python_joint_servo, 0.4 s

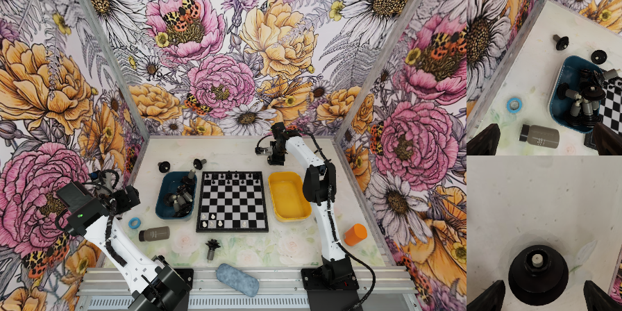R joints 15 145 134 -58 2 -73, 555 -165 56, 35 5 -94, 94 -5 34, 81. L joints 51 56 64 -64 29 16, 207 435 255, 69 9 -72, 35 -91 22, 92. Camera -129 61 887, 64 -1 -77, 0 -100 1
right.servo_j([0.254, 2.523, 2.331, -1.016, 0.033, -1.278])
right.gripper.move(0.081)
left.servo_j([0.893, 0.971, 1.126, -1.114, 0.497, 0.283])
left.gripper.move(0.092)

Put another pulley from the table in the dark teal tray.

right.servo_j([0.262, 2.544, 2.293, -0.954, 0.005, -1.290])
right.gripper.move(0.082)
